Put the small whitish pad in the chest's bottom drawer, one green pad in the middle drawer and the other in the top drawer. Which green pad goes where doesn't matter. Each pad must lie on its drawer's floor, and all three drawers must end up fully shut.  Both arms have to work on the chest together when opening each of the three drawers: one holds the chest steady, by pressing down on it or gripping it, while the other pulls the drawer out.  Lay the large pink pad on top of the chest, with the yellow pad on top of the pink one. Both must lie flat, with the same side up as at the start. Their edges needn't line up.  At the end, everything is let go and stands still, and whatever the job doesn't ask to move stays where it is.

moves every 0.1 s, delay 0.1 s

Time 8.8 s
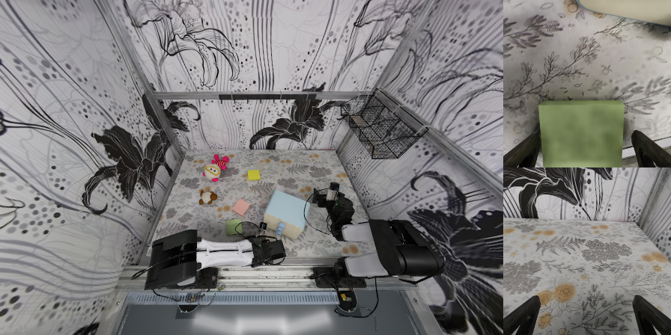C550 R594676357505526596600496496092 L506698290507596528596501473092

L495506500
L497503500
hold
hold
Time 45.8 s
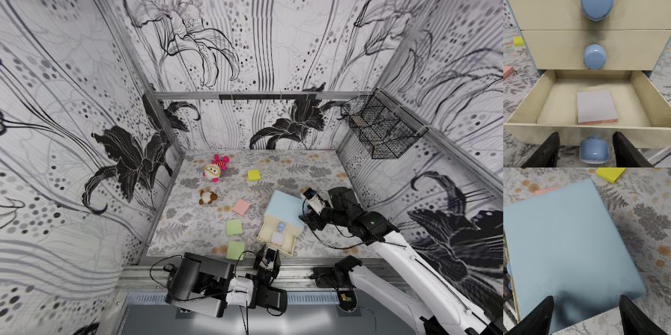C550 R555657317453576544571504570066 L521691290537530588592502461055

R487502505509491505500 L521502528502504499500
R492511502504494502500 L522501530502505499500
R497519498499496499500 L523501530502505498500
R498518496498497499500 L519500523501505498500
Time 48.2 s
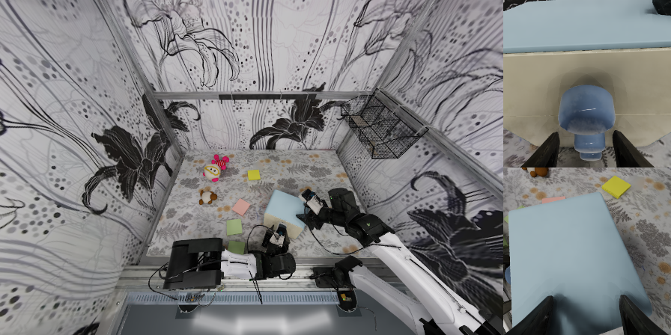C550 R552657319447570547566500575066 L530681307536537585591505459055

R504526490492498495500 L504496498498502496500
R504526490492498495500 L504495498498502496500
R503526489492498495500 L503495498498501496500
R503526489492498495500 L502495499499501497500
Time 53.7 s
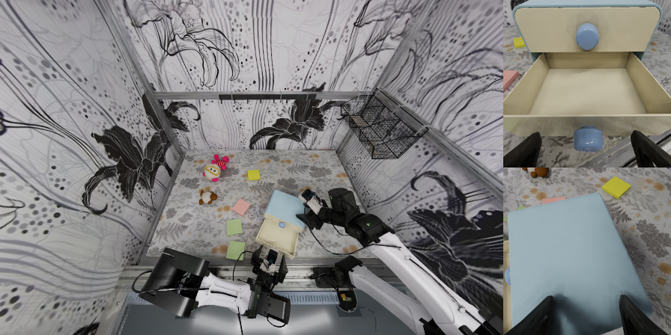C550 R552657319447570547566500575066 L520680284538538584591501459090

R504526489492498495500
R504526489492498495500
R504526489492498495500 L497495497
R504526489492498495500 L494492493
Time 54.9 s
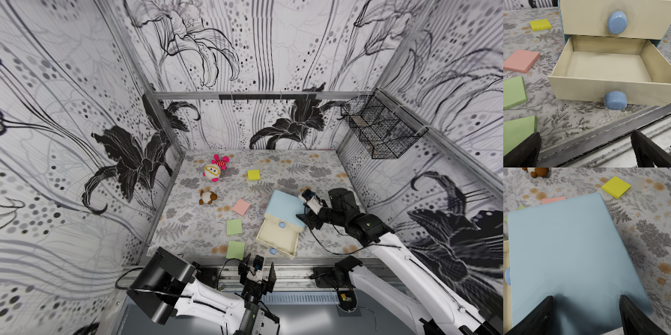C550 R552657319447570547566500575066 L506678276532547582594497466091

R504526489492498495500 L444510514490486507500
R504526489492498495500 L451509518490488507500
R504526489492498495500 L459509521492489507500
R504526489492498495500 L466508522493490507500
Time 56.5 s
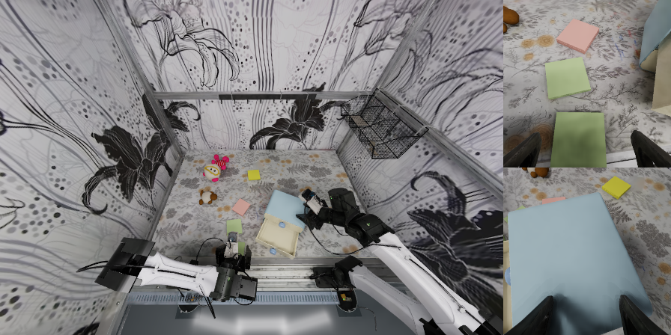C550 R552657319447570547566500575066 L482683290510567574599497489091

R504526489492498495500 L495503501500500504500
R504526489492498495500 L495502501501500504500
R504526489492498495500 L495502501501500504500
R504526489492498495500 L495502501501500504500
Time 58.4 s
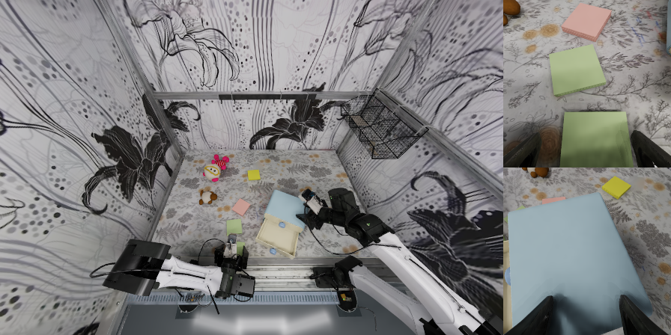C550 R552657319447570547566500575066 L478693292505567574599505489091

R504526489492498495500 L508512499499500495500
R504526489492498495500 L507510499499500496500
R504526489492498495500 L508509499499500496500
R504526489492498495500 L507509499499500496500
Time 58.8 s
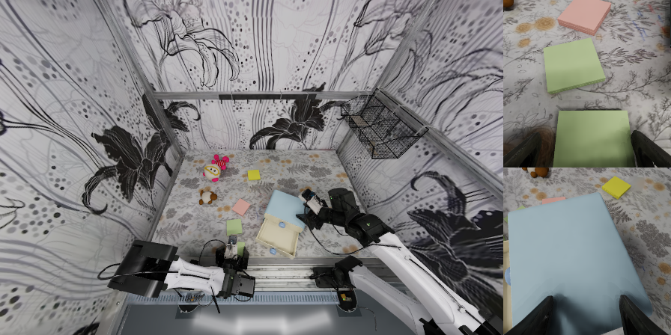C550 R552657319447570547566500575066 L478696292505567574599505489091

R504526489492498495500 L506510499499500496500
R504526489492498495500 L506508499499500496500
R504526489492498495500 L506505499499500496500
R504526489492498495500 L506502499499500496500
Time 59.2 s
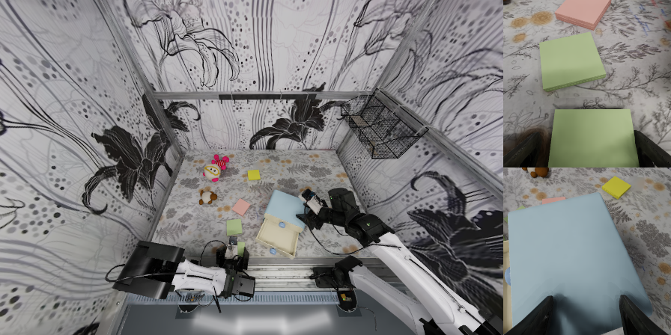C550 R552657319447570547566500575066 L478699292506567574599504489091

R504526489492498495500 L505501499499500497500
R504526489492498495500 L504501499
R504526489492498495500 L504501499
R504526489492498495500 L503501499
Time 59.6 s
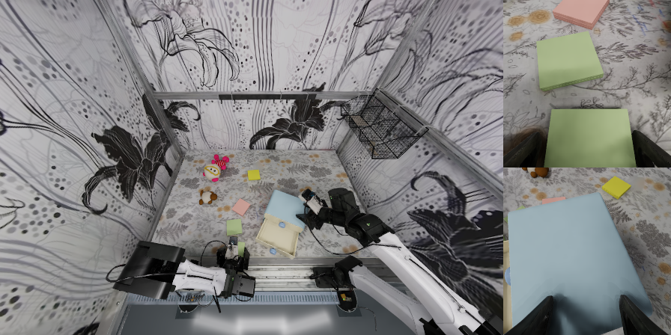C550 R552657319447570547566500575066 L479699292507567574599503489091

R504526489492498495500 L502501500
R504526489492498495500
R504526489492498495500
R504526489492499495500
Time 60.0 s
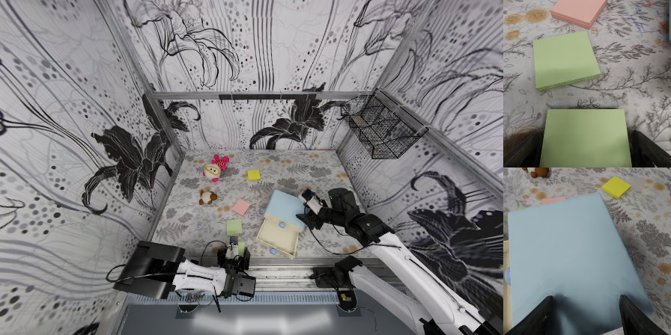C550 R552657319447570547566500575066 L480699292508567574599501489091

R504526489492498495500
R504526489492498495500 L500500500500500500471
R504526489492499495500 L500500500500500500471
R504526489492498495500 L500500500500500500484
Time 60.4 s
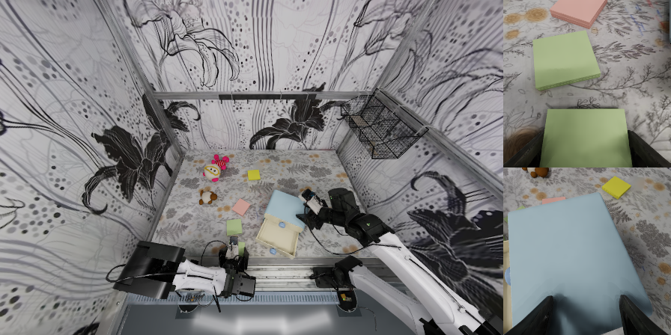C550 R552657319447570547566500575066 L480699291508567574599501489077

R504526489492498495500 L500499500501500500487
R504526489492499495500 L500499500501500500487
R504526489492498495500 L500499500501500500487
R504526489492498495500
R504526489492499495500
R504526489492498495500 L502492500
R504526489492498495500 L504484500
R504526490492499495500 L503464496498501500490
R504526489492498495500 L505446492495503499490
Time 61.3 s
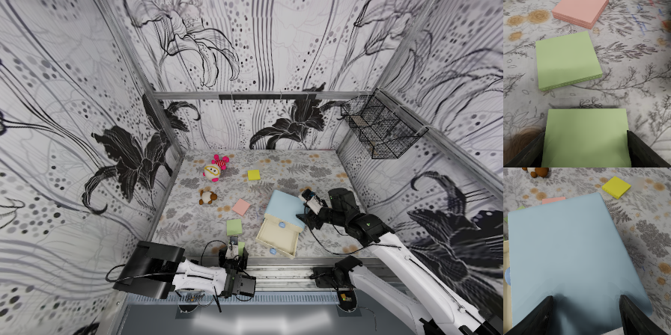C550 R552657319447570547566500575066 L480697291507567574599503489076

R504526489492498495500 L499433486492506501490
R504526489492499495500 L489431483490508506490
R504526489492498495500 L493438484488511512490
R504526489492498495500 L503445488486512514490
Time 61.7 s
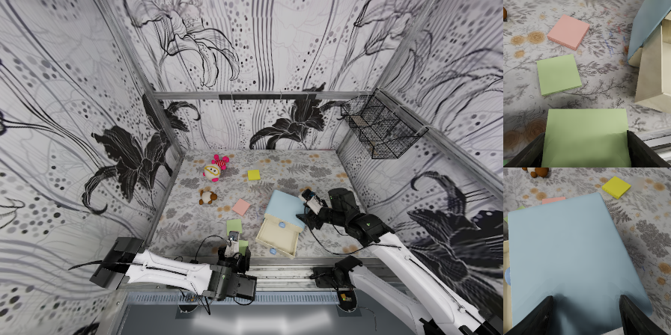C550 R552657319447570547566500575066 L484676287516572568599494484076

R504526489492499495500 L517459492486512514490
R504526489492498495500 L525471495486512512490
R504526489492498495500 L531480496487513510490
R504526489492499495500 L523487495489511506490
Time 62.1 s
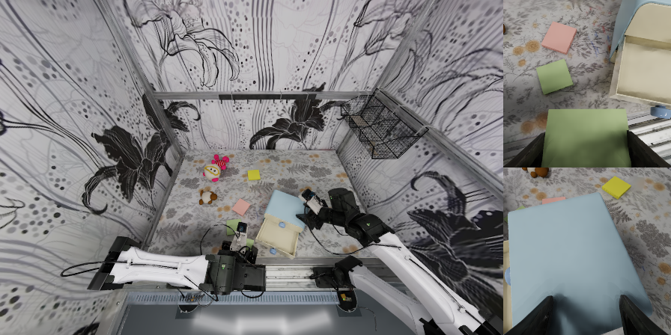C550 R552657319447570547566500575066 L490662286513581557597501477076

R504526489492498495500 L529491497491510503490
R504526489492498495500 L535496500491509502490
R504526489492499495500 L545497504491508501490
R504526489492498495500 L537496502493507498490
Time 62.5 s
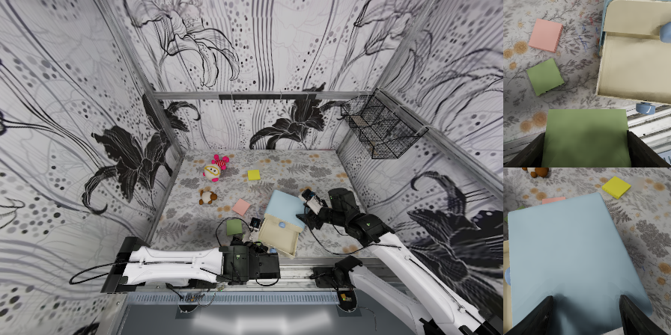C550 R552657319447570547566500575066 L498661287509587549595507470076

R504526489492498495500 L540496502493507496490
R504526489492499495500 L543497503493507495490
R504526489492498495500 L551499507493506496490
R504526489492499495500 L543499505494506495490
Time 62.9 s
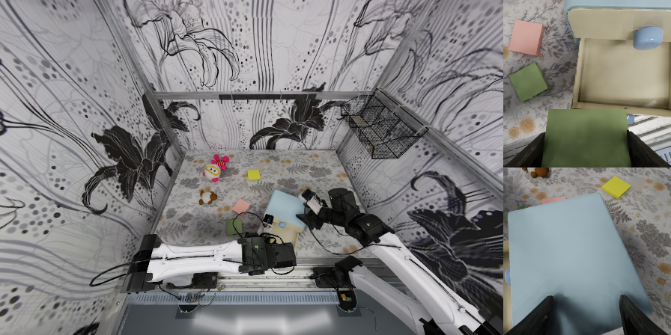C550 R552657319447570547566500575066 L508663289509590543593508465076

R504526489492499495500 L542502507495506495490
R504526489492498495500 L542504511495506495490
R505526490492499495500 L538503511496504494490
R505526490492499495500 L532509515498504494490
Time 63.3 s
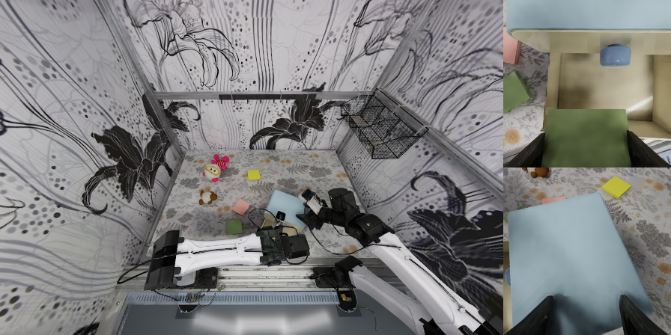C550 R552657319447570547566500575066 L518667292508592538592507462076

R504526489492498495500 L525512516499503493490
R504526489492498495500 L521507514500503493490
R504526489492498495500 L519512515503502493490
R504526489492498495500 L518513514505503492490
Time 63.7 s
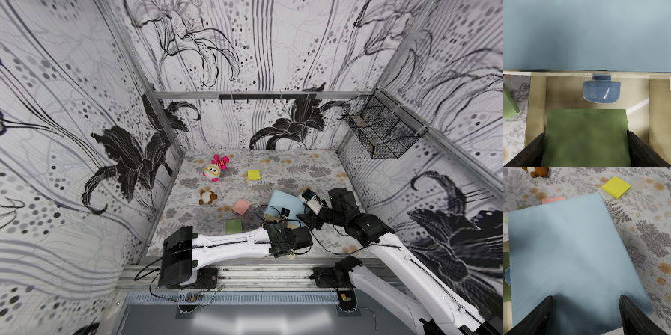C550 R552657319447570547566500575066 L523671297510592538592506461076

R504526489492498495500 L517513515506502492490
R504526489492498495500 L517510517510501491490
R504526489492498495500 L518505516512501490490
R504526489492498495500 L517503515513501490490
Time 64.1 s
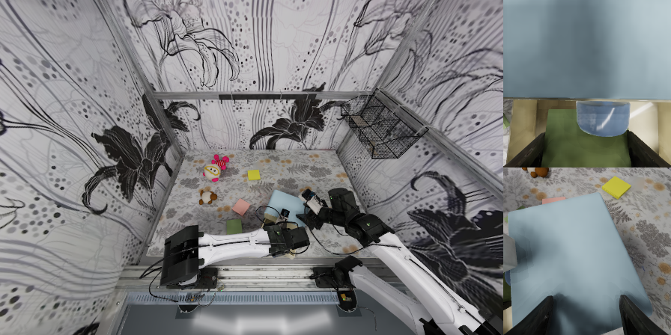C550 R552657319447570547566500575066 L524677300513590541591505460076

R504526489492498495500 L517499513512501489490
R504526489492498495500 L518496512512501489490
R504526489492498495500 L518495510512501489490
R504526489492498495500 L518494509512502489490
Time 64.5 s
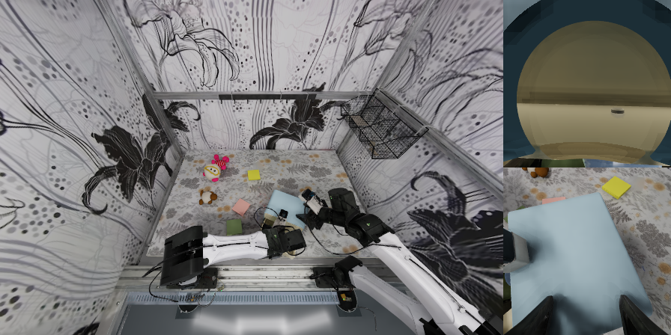C550 R552657319447570547566500575066 L525681303516585550592506461076

R504526489492498495500 L516493508511502490490
R504526489492498495500 L515491506509501491490
R504526489492498495500 L513490504506501492490
R504526489492498495500 L512489502504501493490
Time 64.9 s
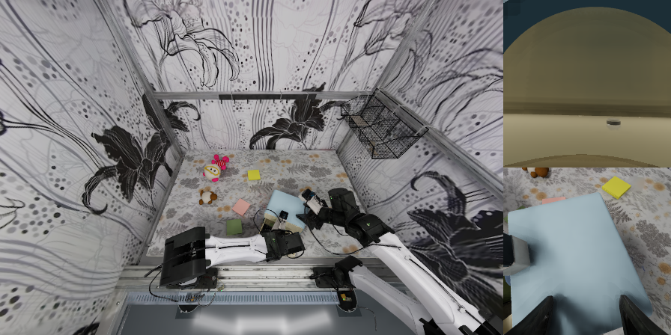C550 R552657319447570547566500575066 L526682305519581556592505461076

R504526489492498495500 L511490502503501494490
R504526489492498495500 L510490501503501494490
R504526489492498495500 L510490501503501495490
R504526489492498495500 L508491501502501495490
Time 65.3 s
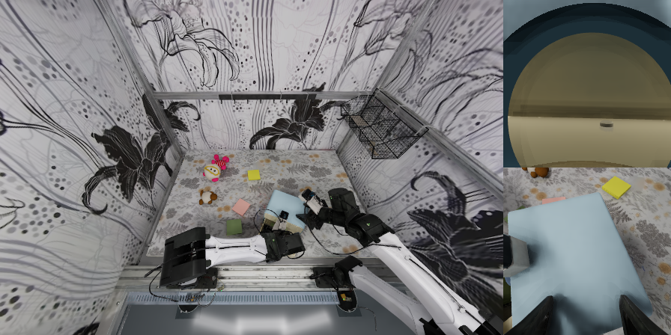C550 R552657319447570547566500575066 L527682305521579557592504460076

R504526489492498495500 L506492501501501496490
R504526489492498495500 L504494501
R504526489492498495500 L502495500
R504526489492498495500 L500496500
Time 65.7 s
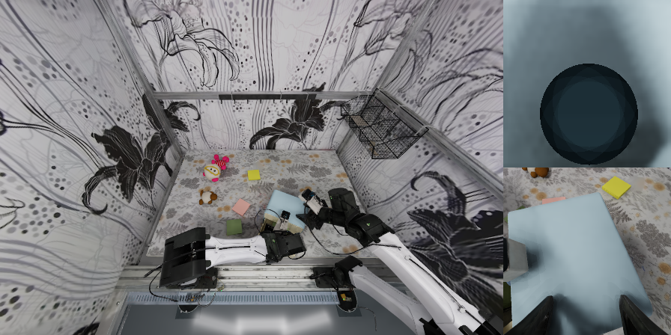C550 R552657319447570547566500575066 L529681305524578558591502460076

R504526489492498495500 L499497500
R504526489492498495500
R504526489492498495500
R504526489492498495500
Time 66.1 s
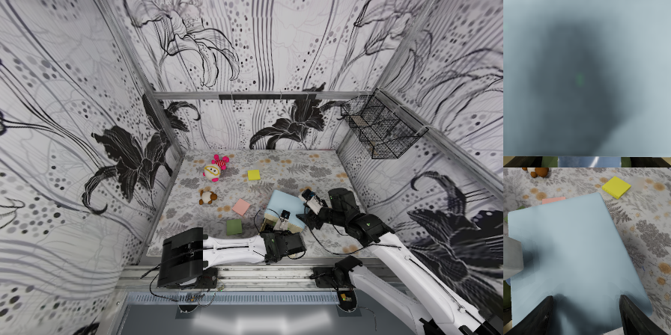C550 R552657319447570547566500575066 L529680305525577558591501459076

R504526489492498495500
R504526489492498495500
R504526489492498495500
R504526489492498495500 L500501500500500501514
R504526489492498495500 L500501499500500501513
R504526489492498495500 L500501499500500501511
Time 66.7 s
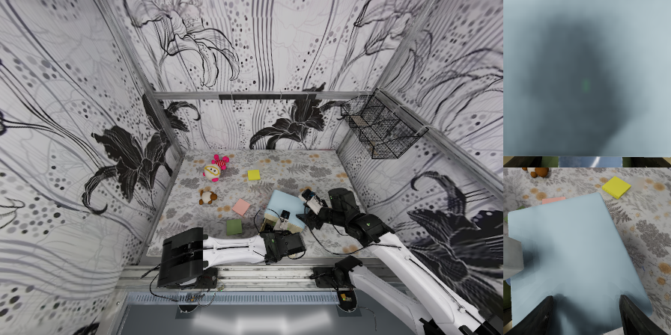C550 R552657319447570547566500575066 L529680305525577558591501459082

R504526489492498495500
R504526489492498495500
R504526489492498495500
R504526489492498495500 L499494498
R504526489492498495500 L498487496
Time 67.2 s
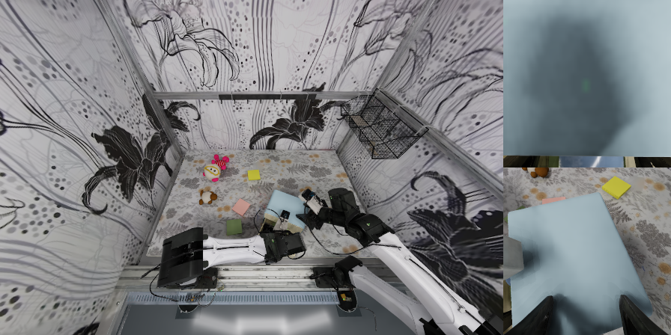C550 R552657319447570547566500575066 L529680305525578558591501460087

R504526489492498495500 L496475490502500499500
R504526489492498495500 L495463484505500496500
R504526489492498495500 L491461476512499493500
R504526489492498495500 L488465471517498490500
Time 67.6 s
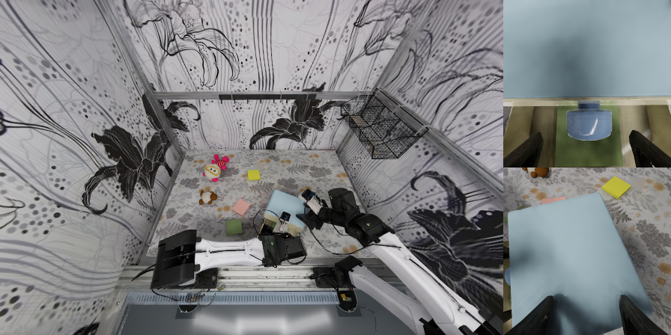C550 R552657319447570547566500575066 L528674301526576559591503458087

R504526489492498495500 L482479468519497491500
R504526489492498495500 L476491468519496492500
R504526489492498495500 L479494476516494493500
R504526489492498495500 L480501478514494492500
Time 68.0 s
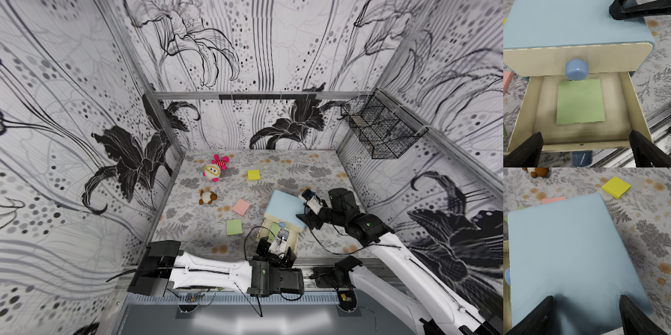C550 R552657319447570547566500575066 L524668288534563570589503454087

R504526489492498495500 L480507478513494492500
R504526489492498495500 L480511482511494494500
R504526489492498495500 L487523493509495495500
R504526489492498495500 L493535506509494496500
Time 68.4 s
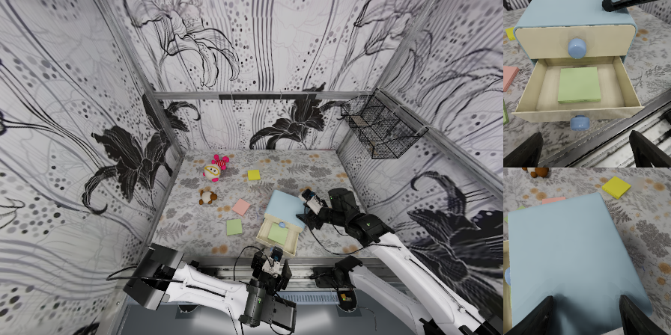C550 R552657319447570547566500575066 L520669278538553576589501455087

R504526489492498495500 L494531510507495498500
R504526489492498495500 L506521520505497497500
R504526489492498495500 L515509530503498495500
R504526489492498495500 L513505528503498497500
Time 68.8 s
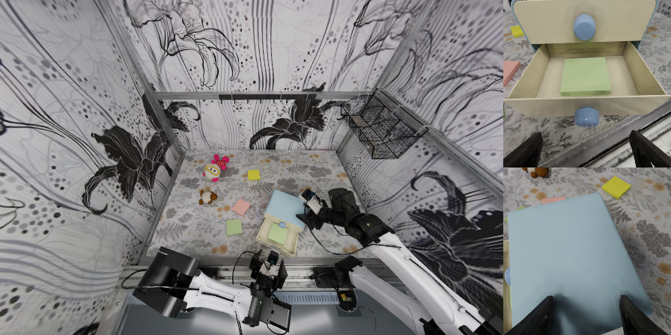C550 R552657319447570547566500575066 L518678281535548580591502459087

R504526489492498495500 L515503529
R504526489492498495500 L519503530
R504526489492498495500 L516505528
R504526489492498495500 L517506533
